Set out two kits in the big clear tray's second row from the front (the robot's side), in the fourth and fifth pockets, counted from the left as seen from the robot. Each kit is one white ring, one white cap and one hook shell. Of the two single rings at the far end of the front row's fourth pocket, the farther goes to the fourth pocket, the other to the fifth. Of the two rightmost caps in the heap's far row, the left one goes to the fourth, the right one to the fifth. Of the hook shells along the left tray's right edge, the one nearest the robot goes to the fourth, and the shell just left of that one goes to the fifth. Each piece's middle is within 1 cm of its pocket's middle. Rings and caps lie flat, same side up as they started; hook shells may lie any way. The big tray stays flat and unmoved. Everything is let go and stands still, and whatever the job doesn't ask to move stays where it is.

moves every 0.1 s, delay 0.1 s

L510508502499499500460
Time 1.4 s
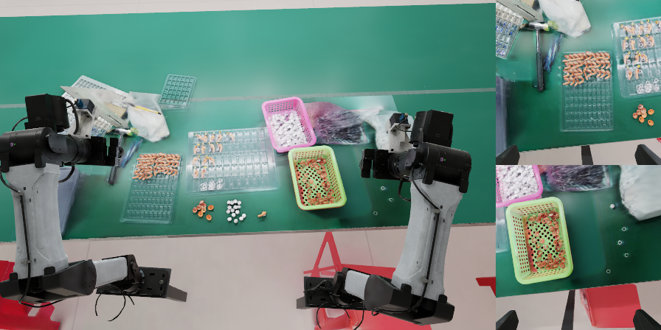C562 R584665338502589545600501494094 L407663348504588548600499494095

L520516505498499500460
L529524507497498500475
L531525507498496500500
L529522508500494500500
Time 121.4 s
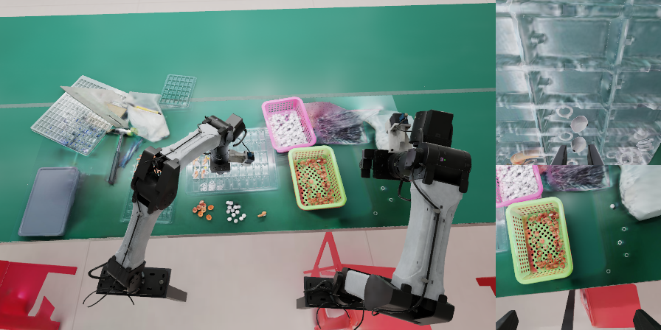C562 R584665338502589545600501494094 L474738371492600497509498400019

L499480499
L487479500502503499521
L475478501504507498521
L462475502505511497511
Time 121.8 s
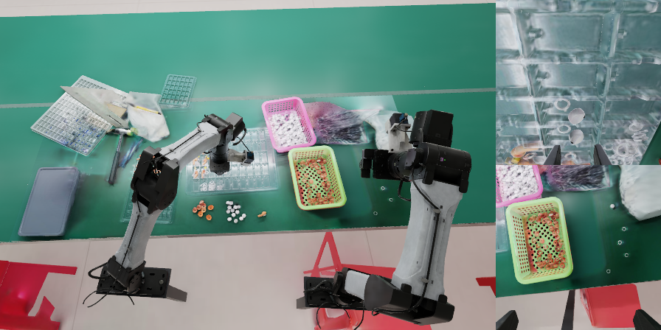C562 R584665338502589545600501494094 L473737370492600495507496400034

L457470506508514496500
L462468510509515495500
L463473508510517495500
L463478506509518495500
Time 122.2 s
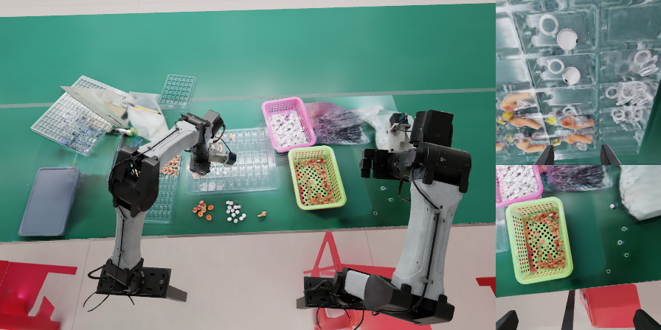C562 R584665338502589545600501494094 L458733370494600497498497400039

L462482503508518495500
L466483505509518495500
L472484505509518495500
L479485504509516496500
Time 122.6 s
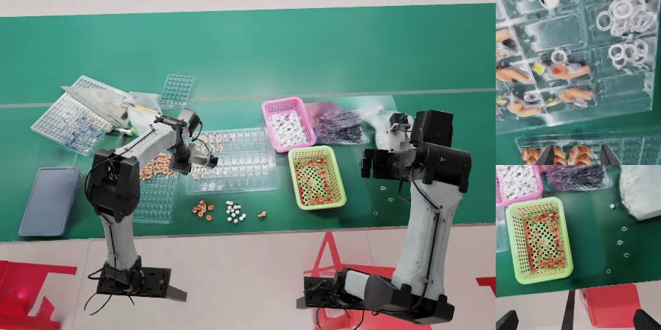C562 R584665338502589545600501494094 L444731369497600501484500401039

L484486505508514496500
L488486505507511497500
L491488504506508498500
L493490503505505498500
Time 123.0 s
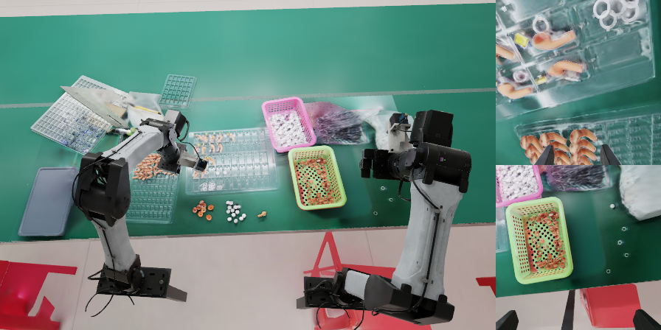C562 R584665338502589545600501494094 L438731370500600504473504404039

L493491502505503498500
L493491502505502498500
L493491502505501499500
L494490503505501499500
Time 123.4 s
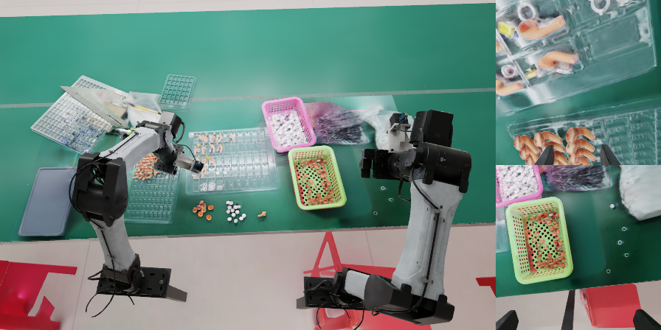C562 R584665338502589545600501494094 L436733369501600504470504405039

L496489503505501499500
L497487503504501499500
L499486503504501499500
L500486503504500499500
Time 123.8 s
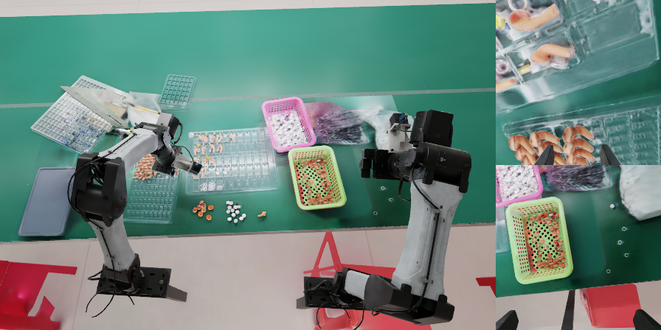C562 R584665338502589545600501494094 L434734369501600504469505405039

L500485503504500499500
L500485503504500499500
L500487503504500499500
L500492501
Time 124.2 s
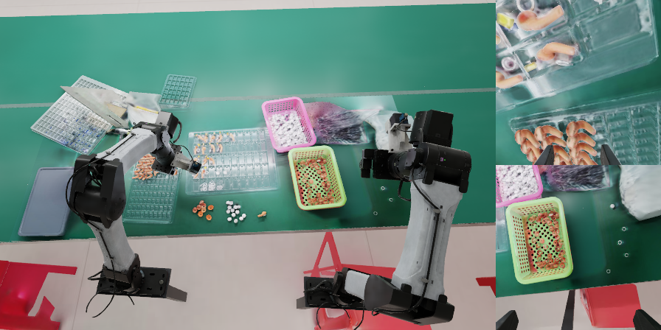C562 R584665338502589545600501494094 L435732370502600507469507405039

L499498500
hold
L499502499
L500502499
L500502499
L500502499
L500502499
L500502499
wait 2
L501508498499505500500
L501514497499508500500
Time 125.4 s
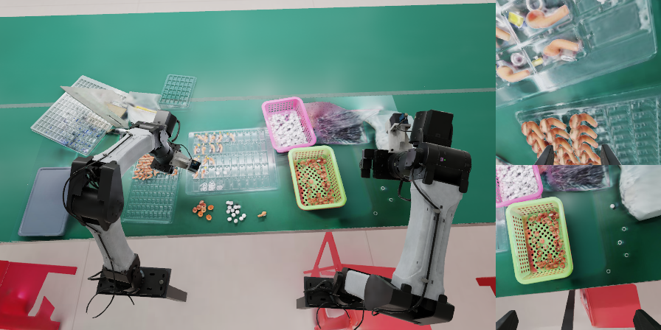C562 R584665338502589545600501494094 L434730370503600509469509405039

L501514497499508500500
L501515499500507500500
L501515501500506500500
L501513501500504500500
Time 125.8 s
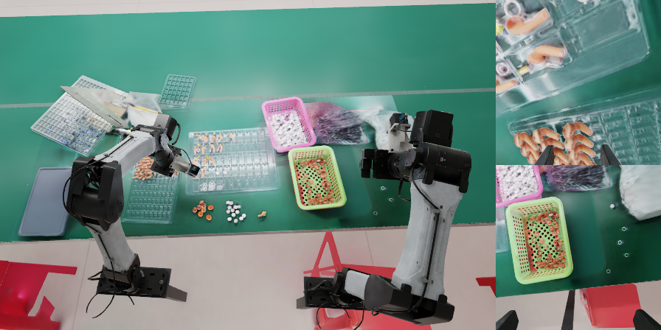C562 R584665338502589545600501494094 L434733369503600508462508408039

L501513502
L501514502
L501515501
L500516500
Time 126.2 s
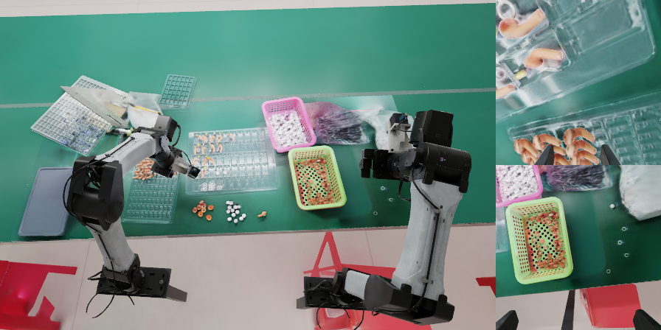C562 R584665338502589545600501494094 L434735369504600509460510409039

L501517500
L501516501
L501513501
L500510500
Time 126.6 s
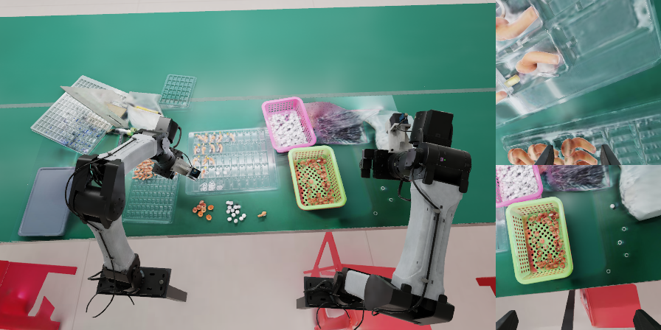C562 R584665338502589545600501494094 L434738369503600509460510409039

L500508500
L500508499
L500508499
L500507499
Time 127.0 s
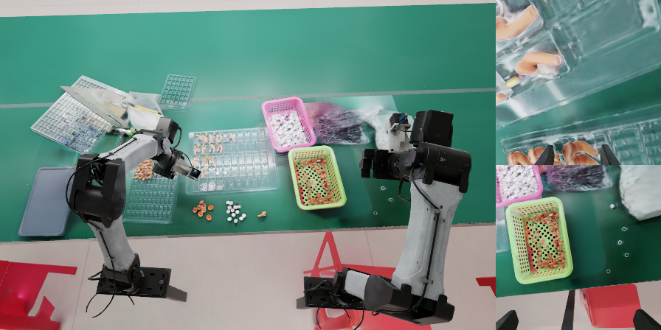C562 R584665338502589545600501494094 L435739370503600509460510409039

L500504499
L500502499
L500502499
L500502499
hold
L500502499
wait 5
L500502500500500500484
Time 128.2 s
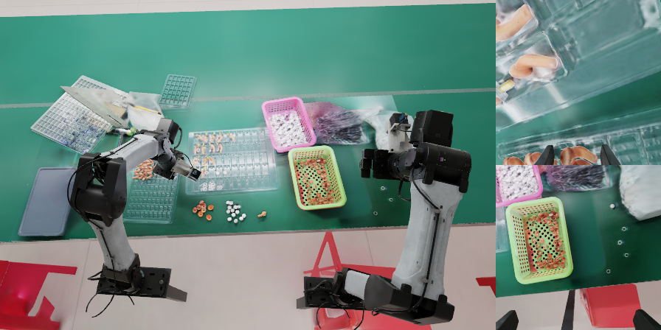C562 R584665338502589545600501494094 L435740369503600508460509409039

L500502500500500500484
L500501500500500500491
L501501501500500500495
L501501501500500500495
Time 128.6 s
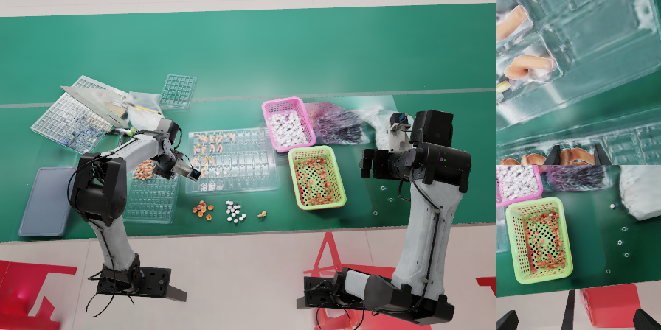C562 R584665338502589545600501494094 L434740369503600507460508409029

L501501501500500500495
L501499501500500500505
L501498501
L501496501
L501494502
L501490503
L501487503
L501481503
L501476503
L501471503
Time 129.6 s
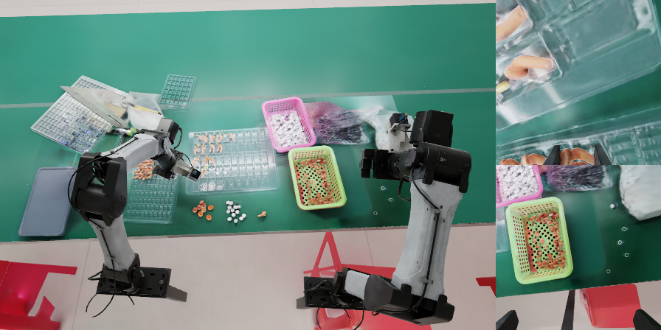C562 R584665338502589545600501494094 L434739369503600506460507409029

L501468502
L500471502
L500474502
L501476502504500500500
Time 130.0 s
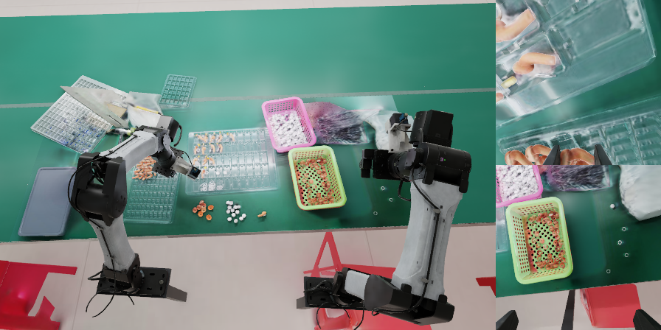C562 R584665338502589545600501494094 L434737369503600504460505409029

L501477504504500499500
L501477504505500499500
L501478505505500499500
L501483504504500500500
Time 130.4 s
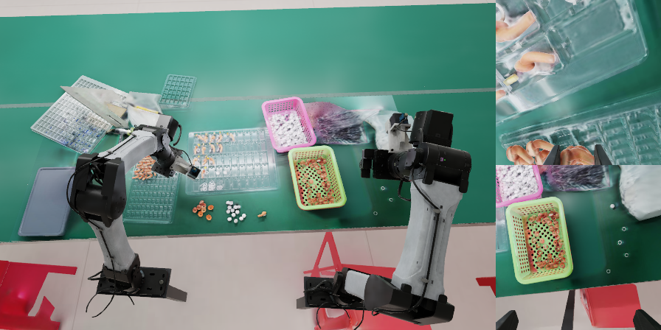C562 R584665338502589545600501494094 L434735368503600505460506409029

L500491503
hold
L499503498
L500503499
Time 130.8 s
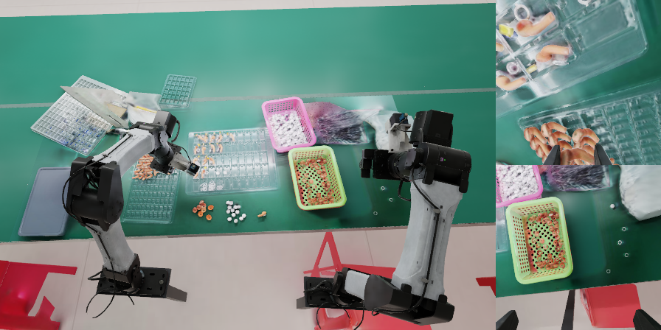C562 R584665338502589545600501494094 L435730370504600508460509409029

L500503500
L499503500
L499503500
L499503500
L499503500
L499503500
L499503500
L511501502499499501500
L523499504498497501500
L535497506496495501500
L543495505495493501500
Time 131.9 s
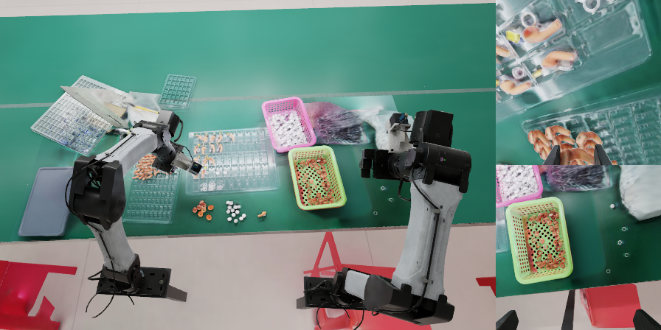C562 R584665338502589545600501494094 L438730371503600508460508409029

L539496502494492501500
L537497499494490502500
L537498498493490503500
L537499499493490503500
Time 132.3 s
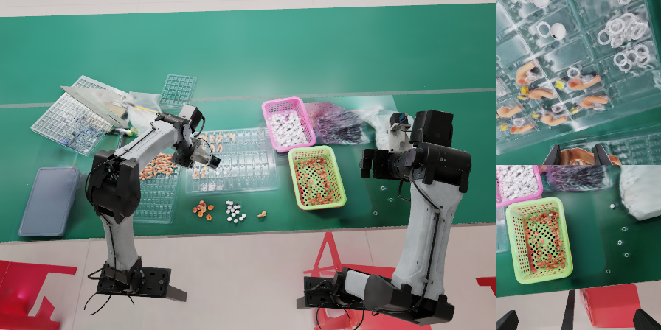C562 R584665338502589545600501494094 L453728373503600506464506407029

L535500498493490503500
L529502495493491503500
L523503494493491503500
L519504494494493503500
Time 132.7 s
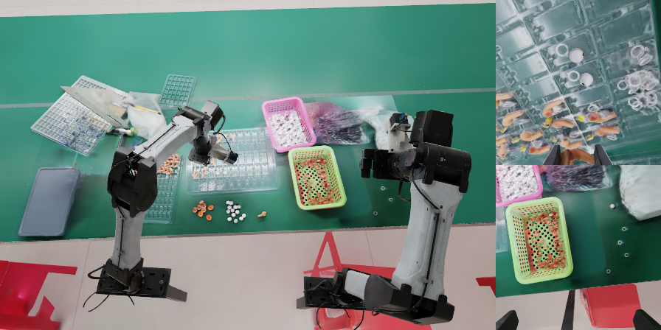C562 R584665338502589545600501494094 L465727375501600502470502405029

L515504494494494503500
L510503494495495502500
L507505493496496502500
L506507492497497501500
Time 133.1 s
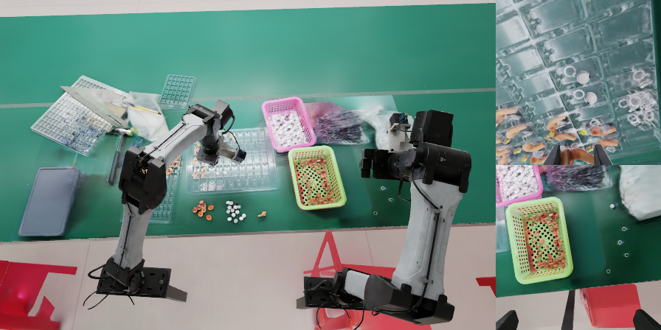C562 R584665338502589545600501494094 L470728375500600499474499403029

L507509493498498501500
L509511494
L509513494
L509514494
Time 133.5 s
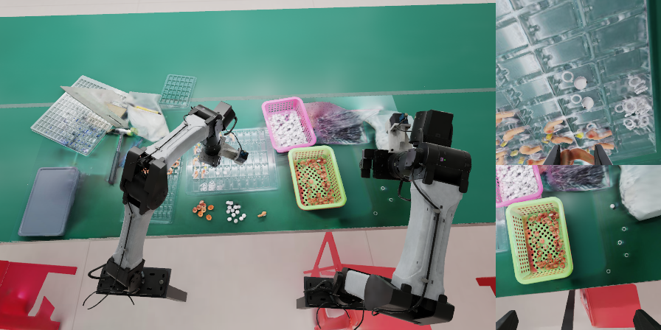C562 R584665338502589545600501494094 L471728374500600499476499403029

L506513495
L504511496
L502510496
L501509497
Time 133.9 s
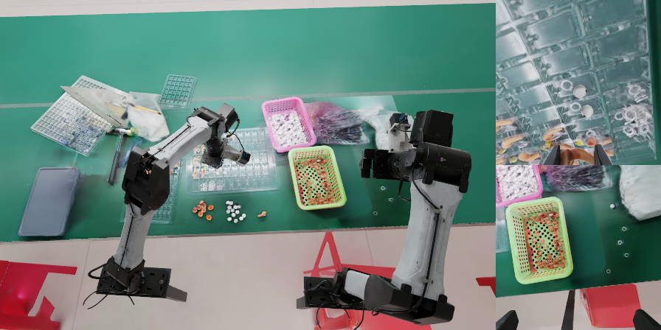C562 R584665338502589545600501494094 L473729373500600499476499403029

L501509496
L501509496
L501508497
L502505498
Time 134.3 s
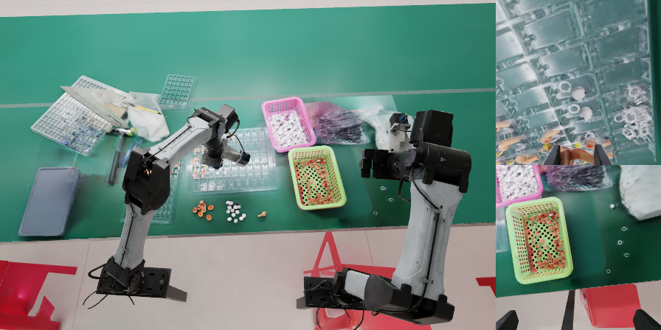C562 R584665338502589545600501494094 L473730372499600498477498403029

L502502499
hold
L500498500
hold
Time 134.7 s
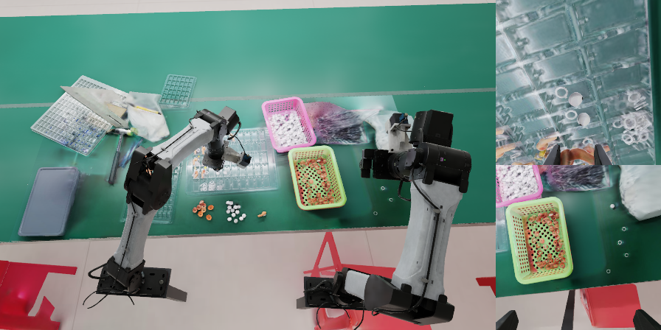C562 R584665338502589545600501494094 L473732372498600497477497403029

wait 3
L500498500
L500498501
L500498501
L502503499
L504508497
L505510496
L506509498
L506507501
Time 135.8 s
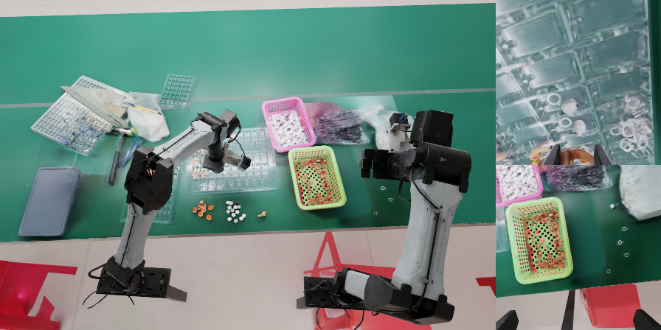C562 R584665338502589545600501494094 L473735370498600496477496403029

L504506502
L503508502
L502510501
L502510501
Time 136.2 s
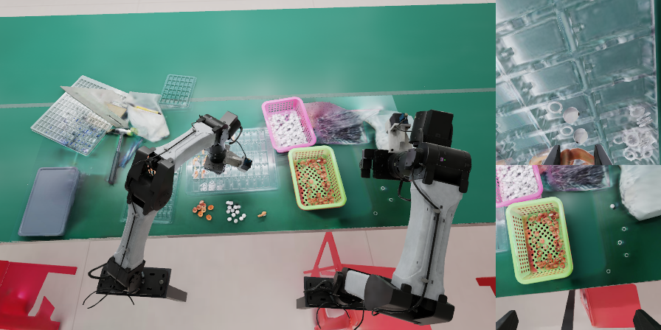C562 R584665338502589545600501494094 L474736371499600497476497403029

L502509500
L502507500
L502506500
L501506499
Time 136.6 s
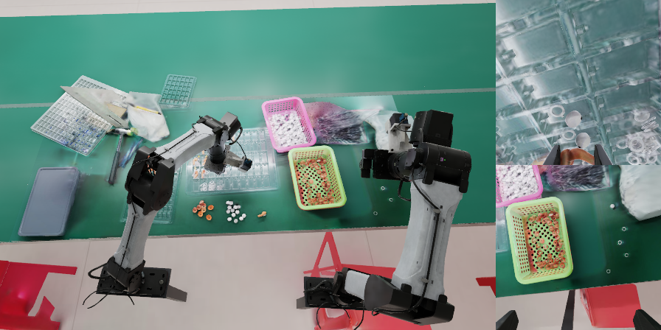C562 R584665338502589545600501494094 L474737371499600498477498403029

L501506499
L501506499
L501506498
L501505498
L501503499
hold
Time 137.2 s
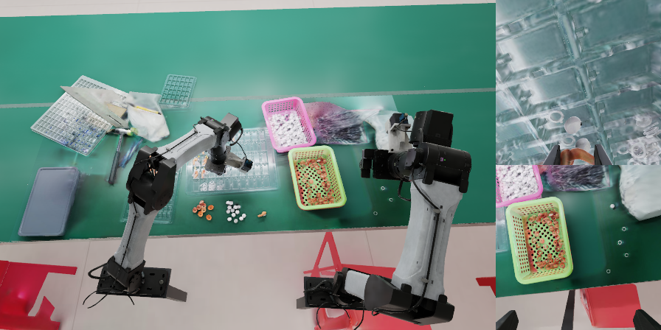C562 R584665338502589545600501494094 L475738371499600497477497403029

hold
hold
hold
L500500500499500500514
L500500500499500500511
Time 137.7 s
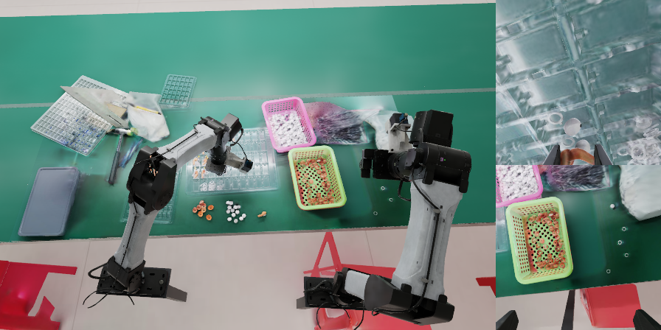C562 R584665338502589545600501494094 L475739371499600497477497403031

L500499500499500500507
L500497501
L500497501
L500497501
